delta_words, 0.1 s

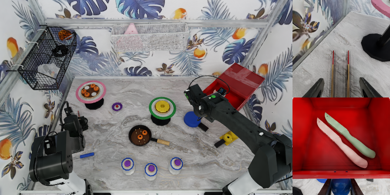R 312 684 472, 52 70 49, 68 1 -73, 29. L -379 817 491, -38 48 79, 90 -2 44, 60. Camera 874, 0 78 62, 100 -1 0

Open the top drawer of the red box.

R left 2 near 11 ccw 1 tipleft 1 close 29 L left 1 up 3 away 1 tipaway 0 open 1
